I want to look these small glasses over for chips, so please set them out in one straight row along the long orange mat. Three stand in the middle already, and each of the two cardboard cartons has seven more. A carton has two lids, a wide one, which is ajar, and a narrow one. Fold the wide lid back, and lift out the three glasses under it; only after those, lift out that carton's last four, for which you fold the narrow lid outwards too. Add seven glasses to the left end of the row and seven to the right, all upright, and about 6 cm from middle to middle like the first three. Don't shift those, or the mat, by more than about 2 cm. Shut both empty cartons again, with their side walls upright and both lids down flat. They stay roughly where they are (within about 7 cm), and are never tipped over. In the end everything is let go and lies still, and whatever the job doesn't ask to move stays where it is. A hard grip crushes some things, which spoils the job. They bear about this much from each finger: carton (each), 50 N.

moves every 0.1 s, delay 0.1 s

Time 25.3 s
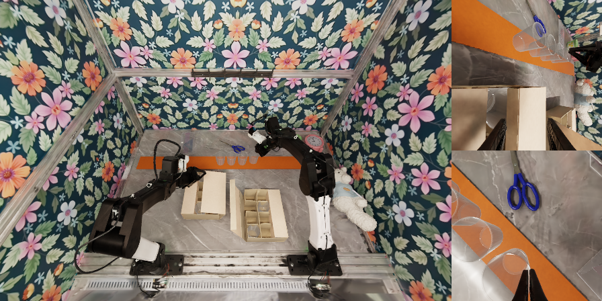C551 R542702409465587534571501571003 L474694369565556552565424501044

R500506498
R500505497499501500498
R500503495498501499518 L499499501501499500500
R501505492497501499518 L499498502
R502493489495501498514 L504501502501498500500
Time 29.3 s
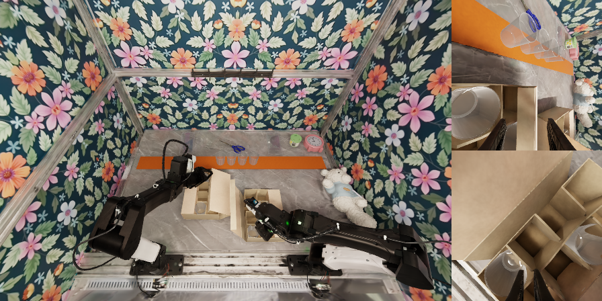C551 R533699313466587536572500569011 L482693368565556552565424501044

R494509494501497502500 L508506502
R496509497 L510506501500501499500
R498508501500500501500 L511507499
R498508501 L511508498499501500500
R499507501 L508506499
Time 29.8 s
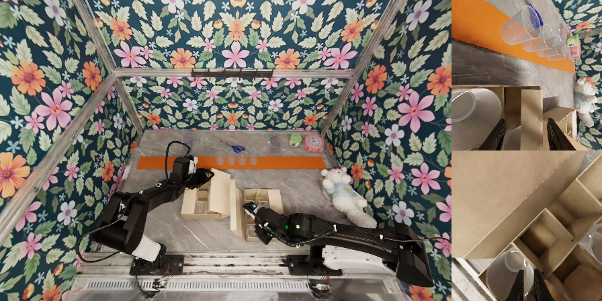C551 R532702311465587535570500571011 L484696368566556550565424500044

R500506500500500500500 L505502501
R500503500 L502499502
R500503500 L502499501
R500503500 L502499501
R500503500 L502499501
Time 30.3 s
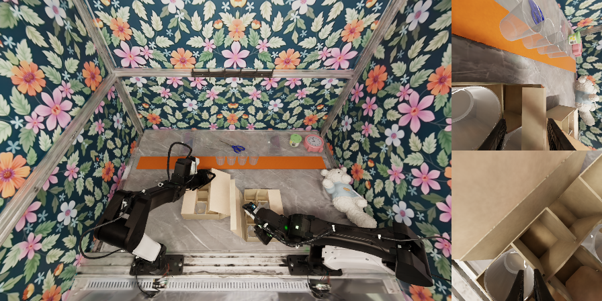C551 R532703311465587535570500571011 L485698368566557549565424500044

R500503500 L502499501
R500503500 L501499501
R500503500 L500498501
R500503500
R500503500
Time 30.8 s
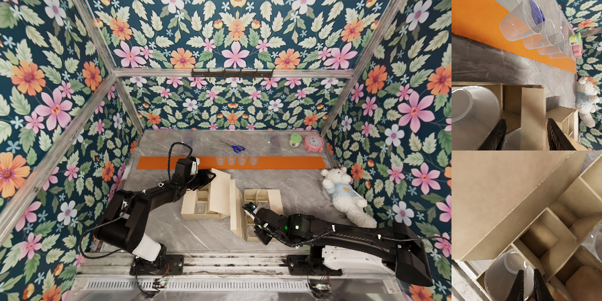C551 R532703311465587535570500571011 L486698368565557550565424501044

R501503501
R501503501
R501503500
R500503500
R499503499
R498503498500498500500
R498504497
R498505496499497500500
R499505496499498500489
R499505496499498500489
R500507493497497499500
